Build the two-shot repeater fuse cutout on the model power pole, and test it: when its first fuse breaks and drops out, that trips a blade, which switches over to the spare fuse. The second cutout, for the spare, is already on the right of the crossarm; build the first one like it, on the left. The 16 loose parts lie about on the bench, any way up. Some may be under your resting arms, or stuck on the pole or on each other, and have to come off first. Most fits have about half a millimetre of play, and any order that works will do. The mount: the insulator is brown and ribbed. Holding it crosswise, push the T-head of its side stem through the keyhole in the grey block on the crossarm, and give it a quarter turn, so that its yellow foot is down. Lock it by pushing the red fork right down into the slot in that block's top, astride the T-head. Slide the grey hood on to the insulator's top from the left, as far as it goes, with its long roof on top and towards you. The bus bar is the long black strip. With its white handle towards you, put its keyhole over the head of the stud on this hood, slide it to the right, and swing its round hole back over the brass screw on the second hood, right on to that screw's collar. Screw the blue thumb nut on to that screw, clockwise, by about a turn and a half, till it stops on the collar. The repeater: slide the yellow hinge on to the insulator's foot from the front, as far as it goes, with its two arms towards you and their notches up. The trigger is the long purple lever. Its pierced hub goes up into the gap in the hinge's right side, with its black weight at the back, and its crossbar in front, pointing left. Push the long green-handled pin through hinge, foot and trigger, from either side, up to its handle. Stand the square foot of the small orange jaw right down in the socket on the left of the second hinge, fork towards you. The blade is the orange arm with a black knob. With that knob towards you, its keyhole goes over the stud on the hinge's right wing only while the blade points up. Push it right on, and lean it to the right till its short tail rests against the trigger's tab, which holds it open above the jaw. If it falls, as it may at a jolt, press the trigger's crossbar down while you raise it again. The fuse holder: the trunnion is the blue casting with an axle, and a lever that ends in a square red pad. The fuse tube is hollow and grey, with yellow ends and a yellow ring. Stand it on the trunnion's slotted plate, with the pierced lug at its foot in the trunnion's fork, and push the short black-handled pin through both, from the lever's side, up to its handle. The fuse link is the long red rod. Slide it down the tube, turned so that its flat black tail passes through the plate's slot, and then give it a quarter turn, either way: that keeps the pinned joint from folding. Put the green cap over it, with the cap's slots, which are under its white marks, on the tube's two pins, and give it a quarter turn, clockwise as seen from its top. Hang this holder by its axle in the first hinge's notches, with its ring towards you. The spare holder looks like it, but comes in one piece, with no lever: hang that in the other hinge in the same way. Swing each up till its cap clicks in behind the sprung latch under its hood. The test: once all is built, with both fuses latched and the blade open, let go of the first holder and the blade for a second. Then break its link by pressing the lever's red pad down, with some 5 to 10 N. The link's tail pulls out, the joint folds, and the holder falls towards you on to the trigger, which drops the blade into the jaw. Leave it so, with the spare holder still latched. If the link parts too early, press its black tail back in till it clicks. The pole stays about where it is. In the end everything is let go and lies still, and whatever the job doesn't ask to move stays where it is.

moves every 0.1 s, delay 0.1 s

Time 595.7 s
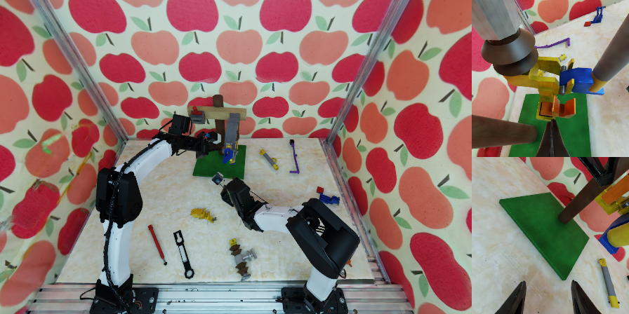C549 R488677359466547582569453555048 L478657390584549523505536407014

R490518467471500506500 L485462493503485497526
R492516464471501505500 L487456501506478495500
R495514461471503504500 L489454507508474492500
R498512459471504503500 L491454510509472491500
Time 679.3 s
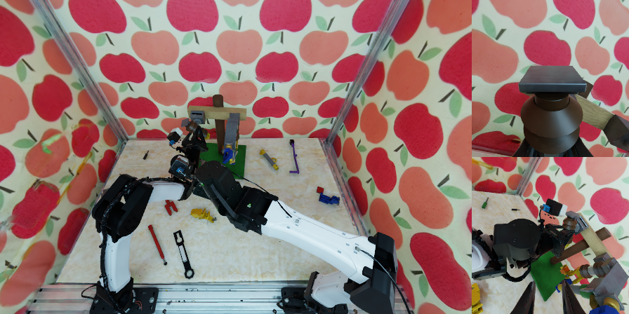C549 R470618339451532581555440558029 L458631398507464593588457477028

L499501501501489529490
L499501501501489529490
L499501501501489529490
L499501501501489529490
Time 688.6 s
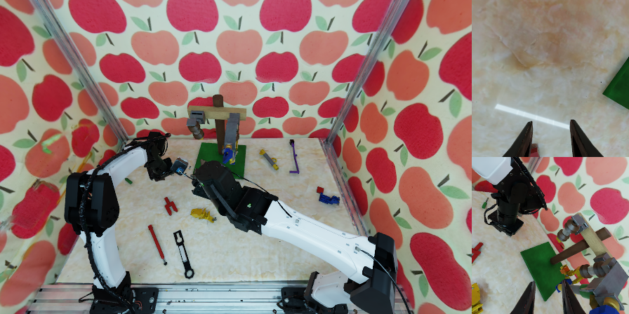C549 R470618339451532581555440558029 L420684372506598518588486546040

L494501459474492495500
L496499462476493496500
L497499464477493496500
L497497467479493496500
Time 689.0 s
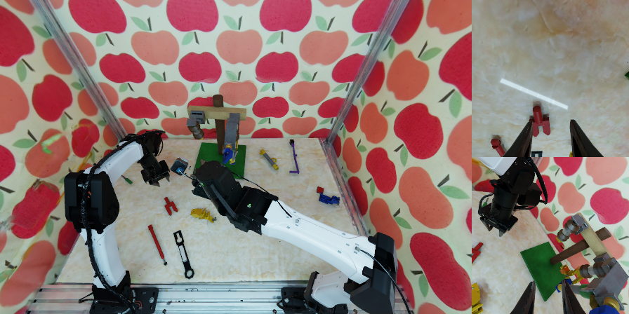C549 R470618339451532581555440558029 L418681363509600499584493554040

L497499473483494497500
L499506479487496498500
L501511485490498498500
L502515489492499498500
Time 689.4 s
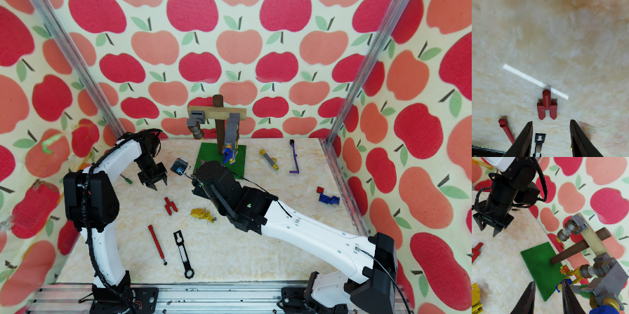C549 R470618339451532581555440558029 L418680359511599491582496557040

L502518489493499499500
L502519491494499499500
L503518494495499499500
L502516496496499499500
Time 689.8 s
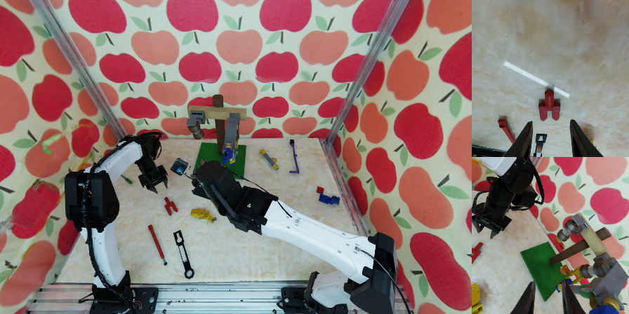C549 R470618339451532581555440558029 L418683357511599489581498558040

L502514496496499499500
L502512495495499499500
L502510495495499499500
L502509495495500499500
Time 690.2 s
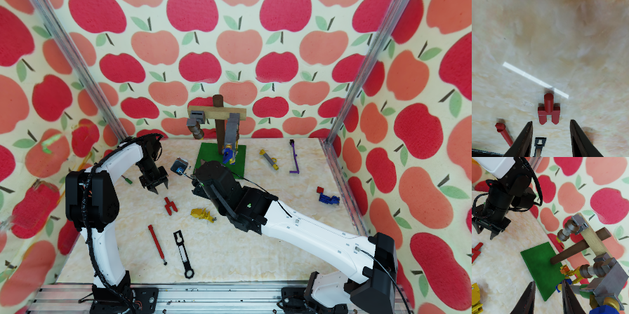C549 R470618339451532581555440558029 L418684357511599489581497558040

L502509495495500499500
L502509494495500499500
L502509494495500499500
L502509494495500499500
L502509494495500499500
L502509494495500499500
L502508494495500499500
L501506495496500499500
L501503495497500500500
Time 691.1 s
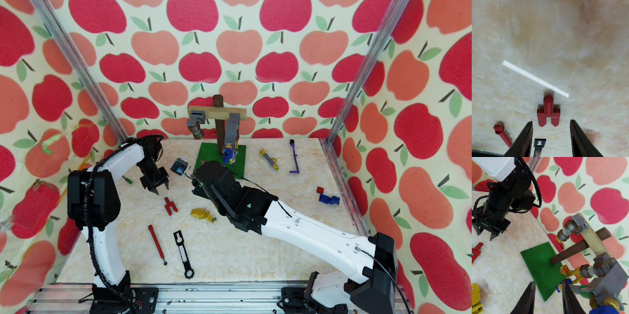C549 R470618339451532581555440558029 L418686357512599488581498559040

L500500496
L500500496
L500500496
L500500496
L500500496
L500500496
L500500496
L500500496
L500500497
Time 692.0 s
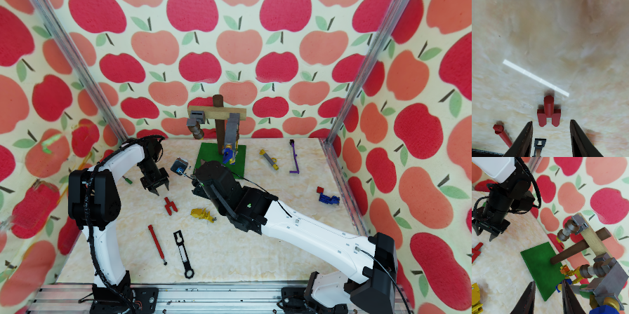C549 R470618339451532581555440558029 L418687356512598486581498559040

hold
hold
hold
hold
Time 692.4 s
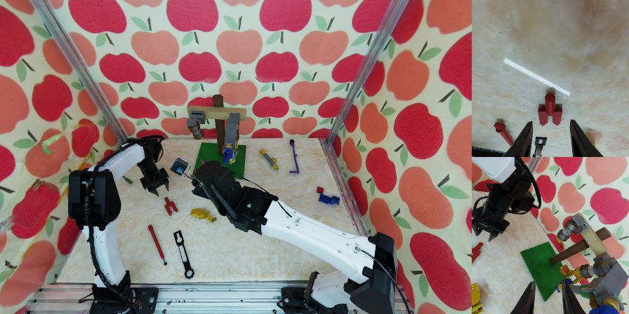C549 R470618339451532581555440558029 L418687356512598485581499559040

L502506498
L504512495
L504518495
L504516500503499500500
L502511506506499500500
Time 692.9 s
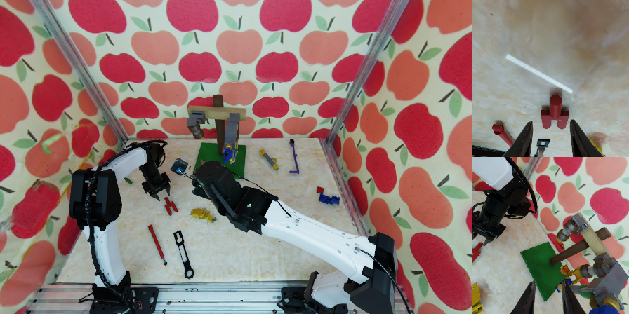C549 R470618339451532581555440558029 L419691352511597481581502558040

L502509509506499499500
L502507509506500499500
L502505509506500499500
L502506507505500499500
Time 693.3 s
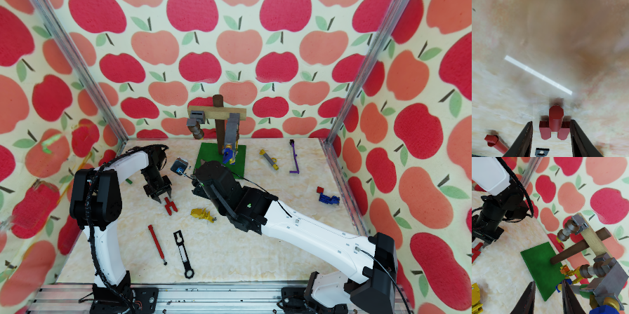C549 R470618339451532581555440558029 L420695352511598482581501559040

L502506506504500500500
L502505507504500500500
L502503507504500500500
L501502506503500500500
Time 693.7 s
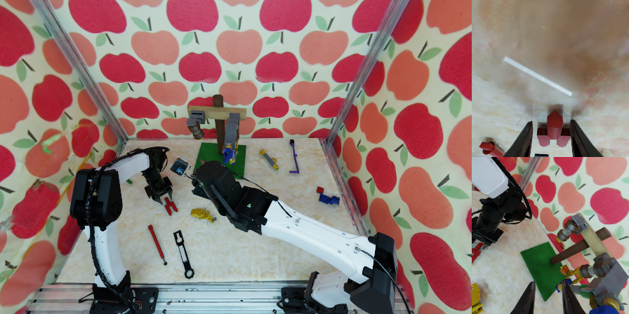C549 R470618339451532581555440558029 L420697352511598483581500558040

L500501505503499500500
L500501505
L500500505
L500500505
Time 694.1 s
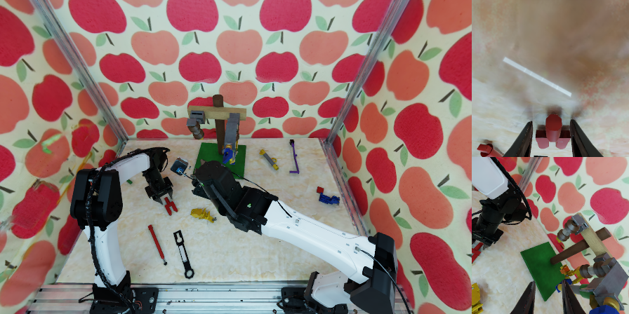C549 R470618339451532581555440558029 L420697352511598484581500559040

L500499505
L500499505
L500499505
L500499505
L500499505
L500499504
L500499503
L500499502
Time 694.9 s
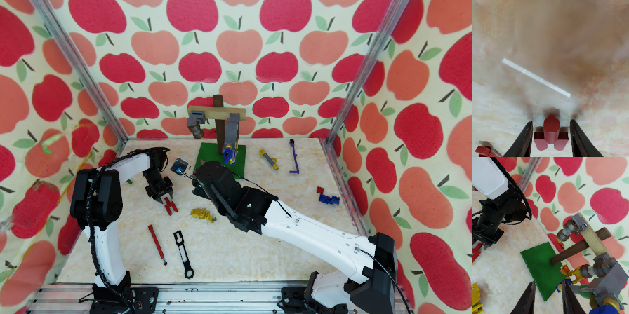C549 R470618339451532581555440558029 L420698353511598485581499559040

hold
hold
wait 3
L500499501501500500460
L500499501501500500460
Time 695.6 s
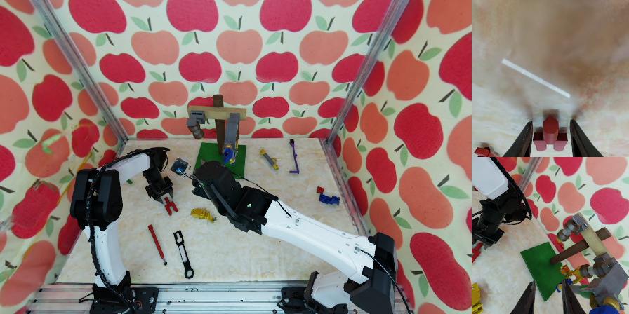C549 R470618339451532581555440558029 L420698353512598486581499559018

L500499500500500500483
L500498500500501500487
L500498500500501499487
L500498500500500499487
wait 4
R509485515497501500500 L499485500
R519469530495502500500 L498471500
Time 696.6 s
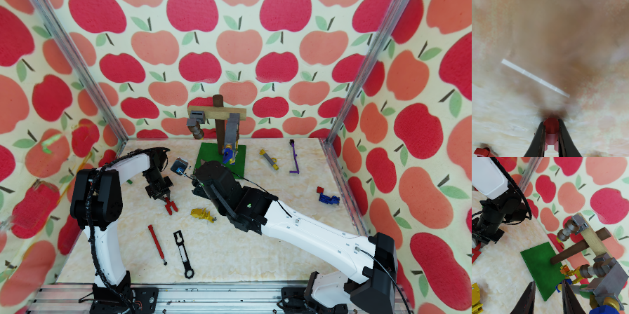C549 R470618338451533581555440558029 L421698353512598485581499559014

R526456543493501503500 L499459501502502501490
R530460547492499505500 L501451504504503502490
R525482539490495505500 L501455508508505504490
R519498532490492505500 L501461512511507505490
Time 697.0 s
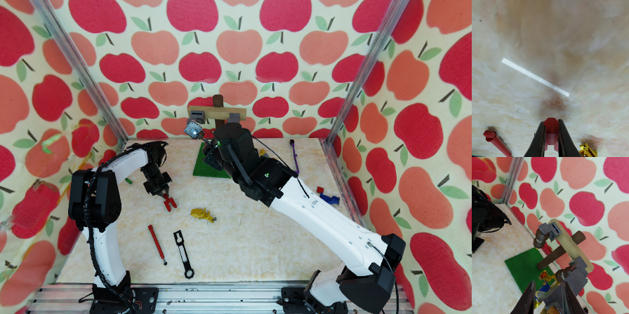C549 R480599352452528583563445555029 L421689355512598487581498559014

R515503528490491506500 L502469514513508507490
R505504518492492505500 L500478511511507506490
R509498517495492508500 L500476515513507507490
R515496518497491510500 L500472521516507508490
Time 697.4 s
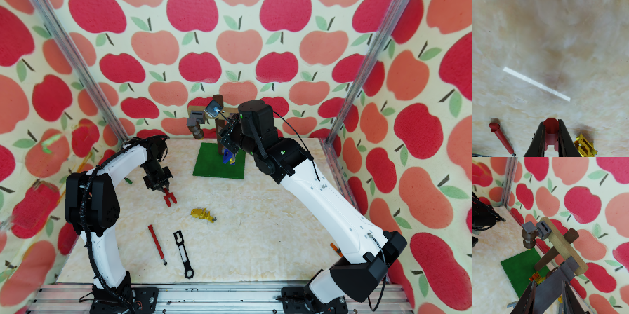C549 R488597362446531578563453562029 L422683357508600495584496554014

R523492525498491513500 L501467525519508508490
R518492520500494511500 L501470523517506507490
R515496518501493512500 L501467524518506507490
R516501519501492512500 L501466525519506508490
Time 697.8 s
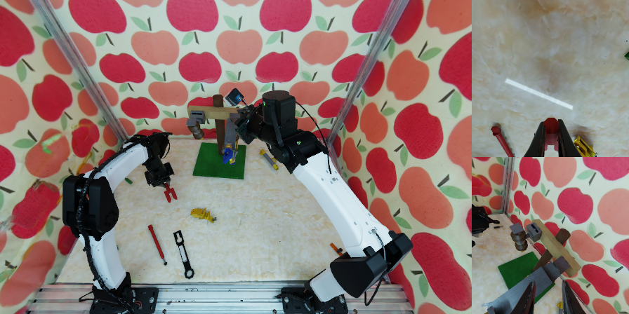C549 R496594369440525576565460564029 L424678361503600505587495548014

R525504525501493514500 L502462527521507508490
R528511527501496515500 L504456528523507508490
R520519523501497515500 L504452529524507508490
R514527521500497515500 L504450530525506508490
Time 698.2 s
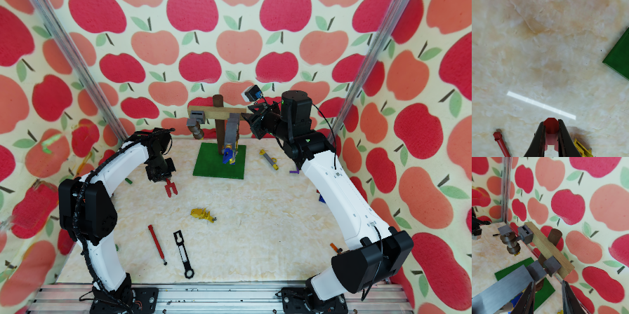C549 R506597376437519575569468565029 L426672364498599516590494543014

R510529516500499514500 L505449528525505508490
R509529514501502514500 L505448527525505508490
R506533512500504513500 L505446526525505508490
R504519508502503510500 L502455522521503507490
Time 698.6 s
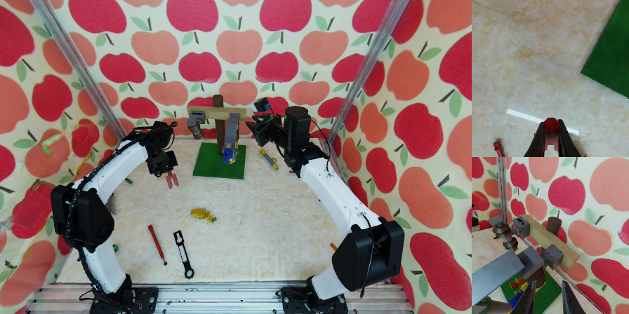C549 R509611380436516575572479566029 L428662369494594533593493536014

R505518505502504510500 L502452521521502506490
R506522504502506511500 L503449520522502506490
R507536502499507511500 L505442521525502506490
R506525501500506509500 L504448518522502505490
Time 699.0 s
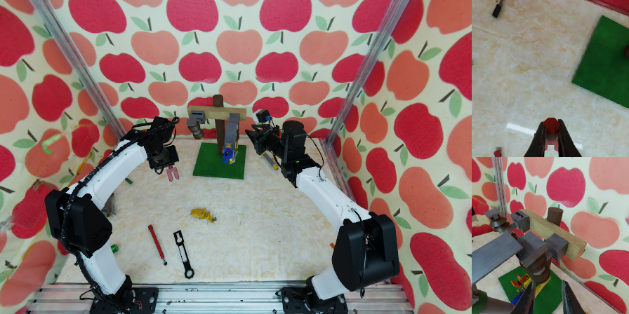C549 R509624381437512577576489564029 L431653373491588546595493532014

R506505503503505506500 L505443518524502505490
R504492504504503504500 L505439518525502505490
R503494504503502503500 L506437518526502505490
R502498503502502502500 L507430517528501504490
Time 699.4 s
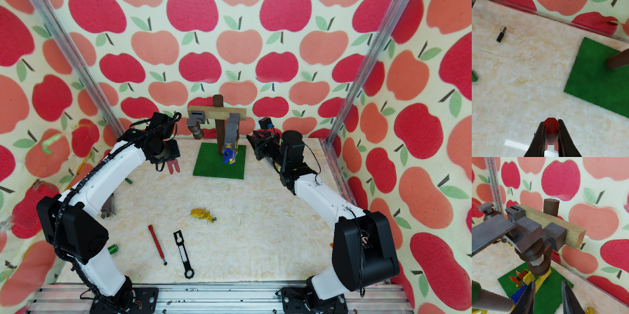C549 R510626381439509578578491562029 L433645375490582557596493528014

R502499503 L507427516529501504490
R502501502 L507427514528500503490
R502503502 L506426511528500503490
R502504502 L505424509529499502490
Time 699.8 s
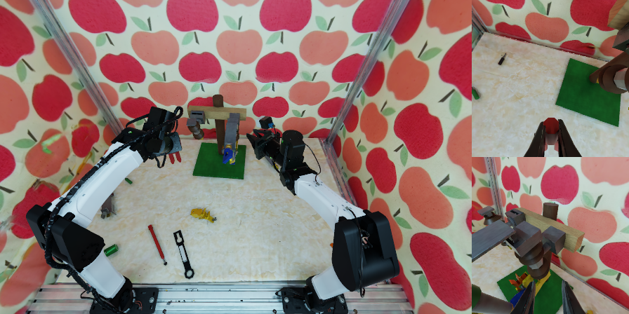C549 R510624381439507579578491562029 L437631378490568572597491522014

R502505502 L505423506529499502490
R502505502 L506420506530499501490
R502505502 L507419506531499500490
R502505502 L506423506530499500490
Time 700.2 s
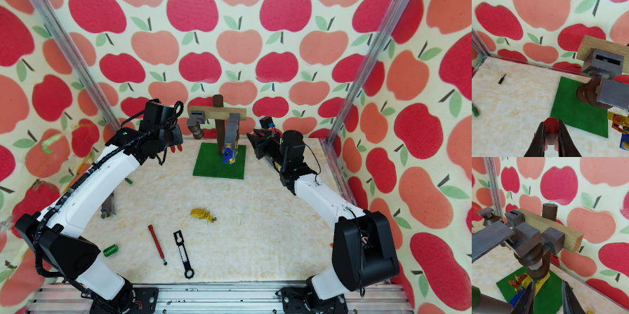C549 R510624381439506579579491561029 L440617378490554584598489518014

R502506501 L506422504530499499490
R501505501 L506421502530499499490
R502505501 L505423500529499498490
R502505502 L510424506531502499490
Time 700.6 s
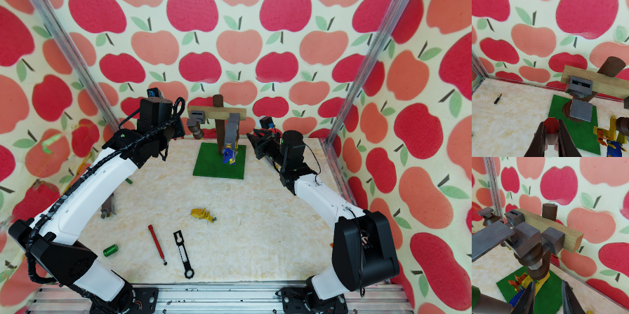C549 R510624381439506579579491561029 L444605380492537592598488513014

R502505502 L515426512534504500490
R501505501 L511438510529503499490
R501505501 L513458518525505502490
R502505502 L516475526522507504490
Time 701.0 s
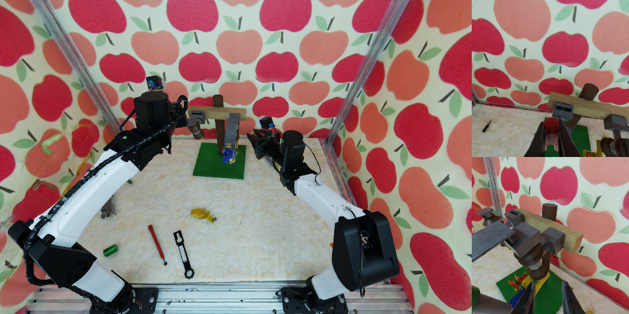C549 R510624381439506579579491561029 L448592383496517598599487506014

R501505501 L518484530520508506490
R501505501 L519493532519509507490
R501505501 L516495529518509507490
R501505501 L513491523518508506490
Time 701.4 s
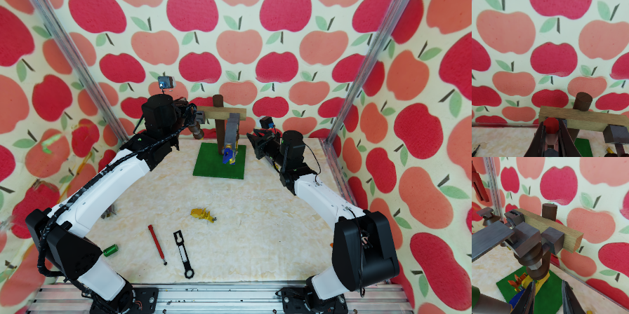C549 R510624381439506579579491561029 L454596392504507600600495496014

R501505501 L511485518517507504490
R501504501 L509481513516506503490
R501503501 L506484509513504501490
R500502501 L502489507511502500490
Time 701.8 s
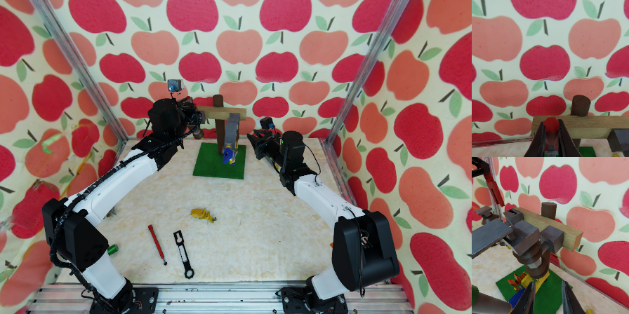C549 R511625381440506580579491561029 L457597397510499599599500490014

R500502501 L501493506509501499490
R500502501 L500496506508501499490
R500502501 L499496506507500499490
R500502501 L499497506507500499490
